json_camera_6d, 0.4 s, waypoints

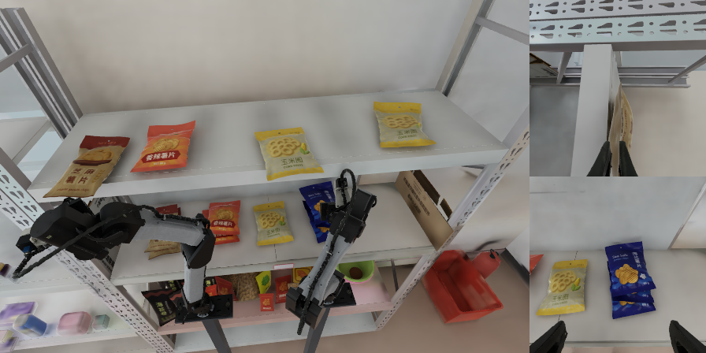R 250 101 966, -5 -20 98, 100 -9 4, 93. L -488 66 681, -66 -44 61, -8 -76 -64, 10. Camera 1068, -3 -72 -69
{"right": {"position": [0.250, 0.101, 0.966], "rotation": [-0.079, -0.976, -0.202, 0.996, -0.088, 0.036], "gripper": 0.093}, "left": {"position": [-0.488, 0.066, 0.681], "rotation": [-0.747, 0.476, -0.464, -0.084, -0.760, -0.644], "gripper": 0.010}}

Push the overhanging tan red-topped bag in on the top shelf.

{"right": {"position": [0.250, 0.101, 0.966], "rotation": [-0.079, -0.976, -0.202, 0.995, -0.088, 0.036], "gripper": 0.093}, "left": {"position": [-0.491, 0.031, 0.711], "rotation": [-0.729, 0.495, -0.473, -0.092, -0.755, -0.649], "gripper": 0.010}}
